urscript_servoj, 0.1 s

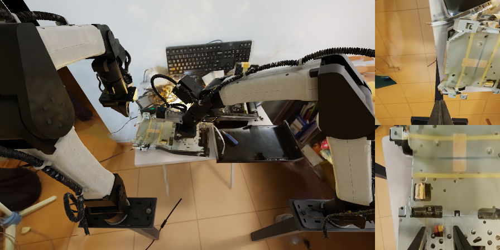R joints 56 126 96 -33 -14 -27, 255 151 61, 3 50 -86, 100 -5 1, 31. L joints 3 92 77 -75 0 0, 281 325 144, 0 -1 -100, 5 -100 1, 1. Camera -99 106 525, 65 1 -76, 1 -100 0
servoj([0.9808, 2.2041, 1.6754, -0.5776, -0.2527, -0.4783]) # right
rq_move(171) # right
servoj([0.0562, 1.6094, 1.3392, -1.3047, 0.0019, 0.0060]) # left
rq_move(253) # left

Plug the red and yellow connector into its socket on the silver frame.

servoj([0.9782, 2.2049, 1.6541, -0.5796, -0.2506, -0.4824]) # right
rq_move(255) # left
